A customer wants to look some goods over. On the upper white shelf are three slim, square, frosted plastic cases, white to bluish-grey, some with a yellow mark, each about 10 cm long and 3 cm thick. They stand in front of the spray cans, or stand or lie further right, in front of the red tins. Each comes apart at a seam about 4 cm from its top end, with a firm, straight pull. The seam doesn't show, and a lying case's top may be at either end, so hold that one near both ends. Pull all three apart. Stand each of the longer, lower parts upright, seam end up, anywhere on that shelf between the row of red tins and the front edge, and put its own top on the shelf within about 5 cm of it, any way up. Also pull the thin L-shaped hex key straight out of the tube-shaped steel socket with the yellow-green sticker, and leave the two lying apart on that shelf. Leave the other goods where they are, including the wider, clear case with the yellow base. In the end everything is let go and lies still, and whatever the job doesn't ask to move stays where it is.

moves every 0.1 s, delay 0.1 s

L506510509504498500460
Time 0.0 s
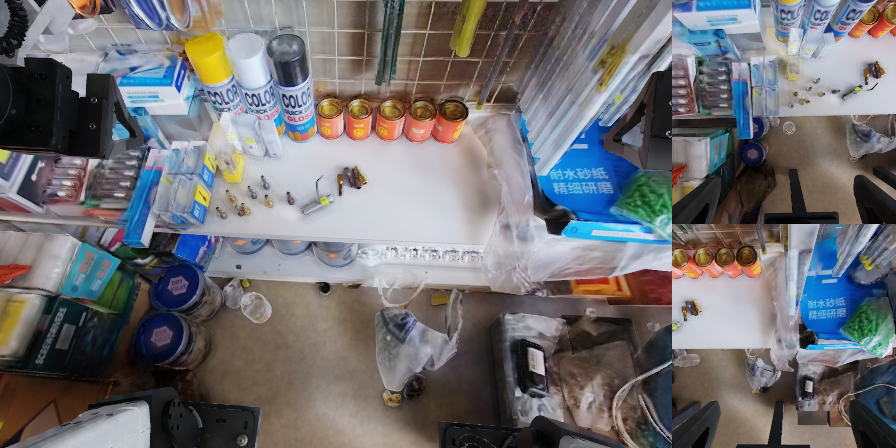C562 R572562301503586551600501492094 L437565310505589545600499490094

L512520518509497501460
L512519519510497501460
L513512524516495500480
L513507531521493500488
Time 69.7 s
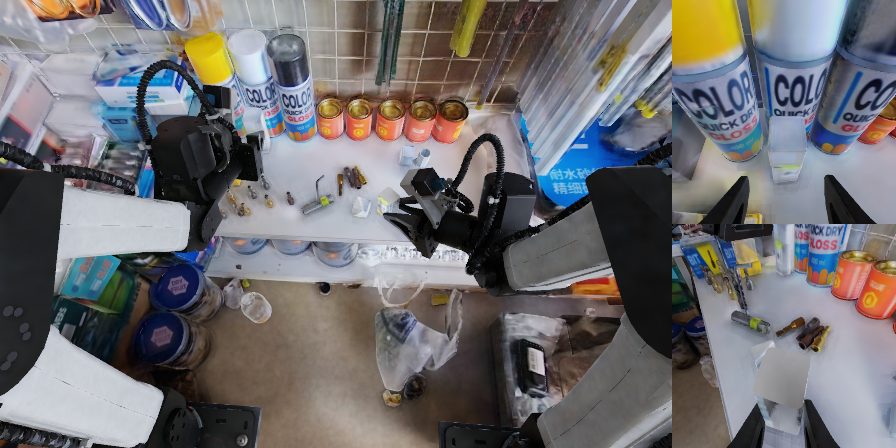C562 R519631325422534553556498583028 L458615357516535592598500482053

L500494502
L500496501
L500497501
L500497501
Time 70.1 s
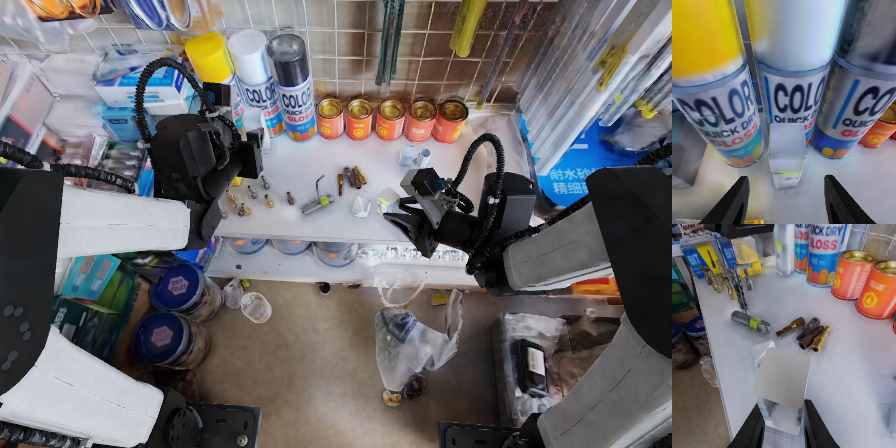C562 R519631325422534553556498583028 L458614358517534593598501482053

L500497501
L500497501
L500497500
L500497500
L500498500
L500497500
L500498500
L499498500
R499503500 L500498505
R499506501 L501499509502500500500
R498508501 L502501512
R498508501 L502504512
R497506502 L502504512
R497505503 L502502513501499500500
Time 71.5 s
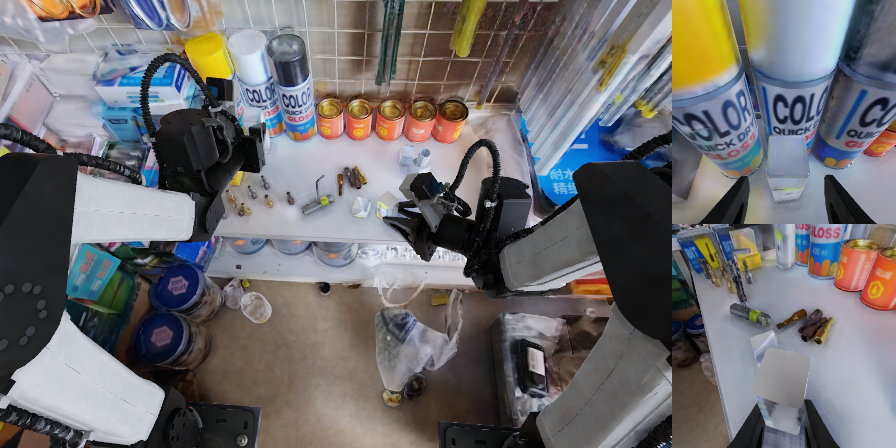C562 R519635325422535552556500583028 L458615362517533593598501482053

R496506503 L502502513
R496506503 L503503512
R497506502500500500530 L502503507
R498506500498501500530 L502502503
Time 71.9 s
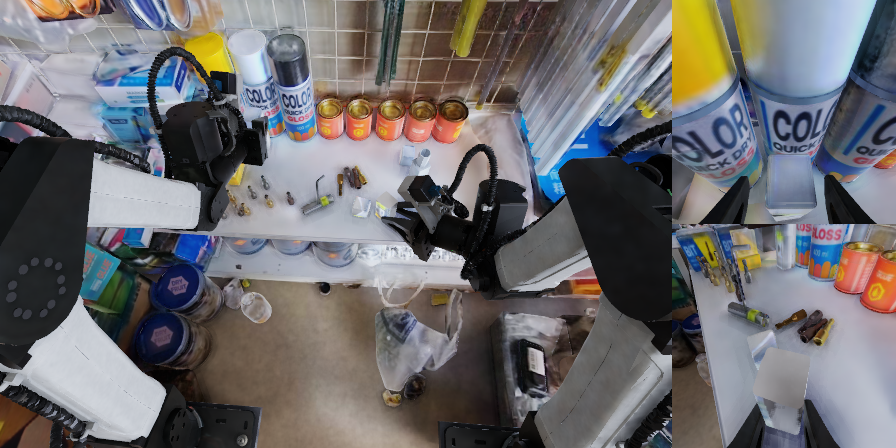C562 R519635326422532553555497583030 L459615366517532593598501482053

R498506499497501500525
R498503500
R498503500
R498503500
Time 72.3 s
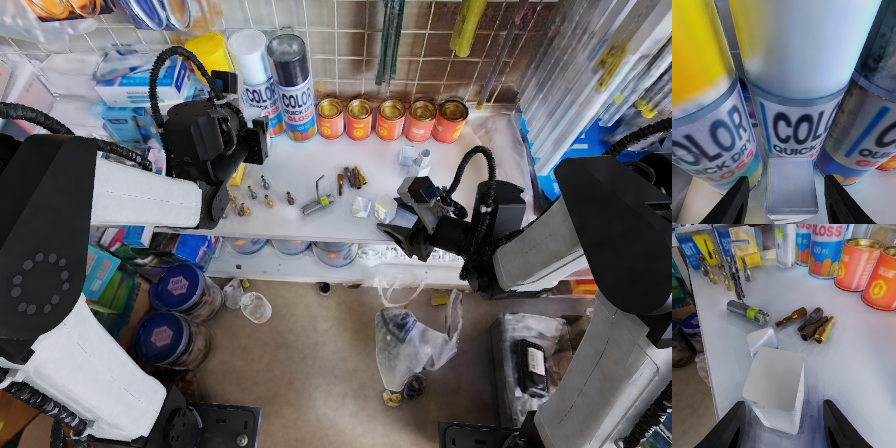C562 R519636326422533553555497583056 L459615366517532593598501482053

R498503500 L500501500500498500460
R498502500 L500501500500499500460
R498502500 L500501500500499500465
R499502500 L500501500500499500473
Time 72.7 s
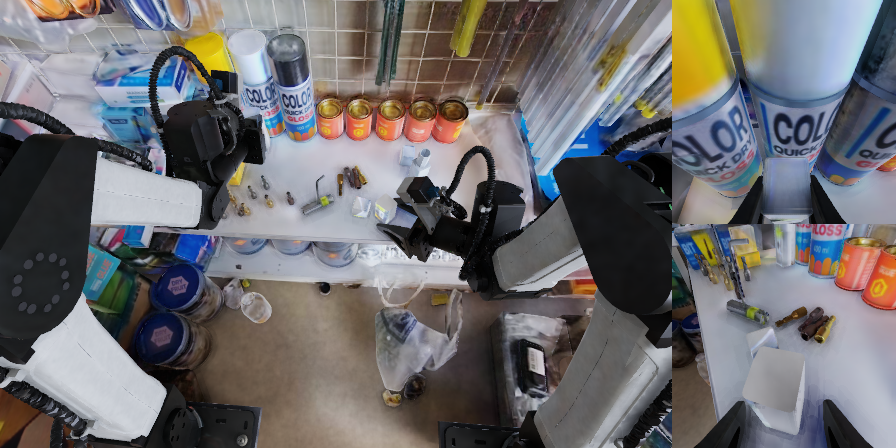C562 R519636326422533553555498583056 L459615367517532593598501482029

L500501500500499500473
L500501500500499500473
R509494493
R519486487
R525478476498498500500
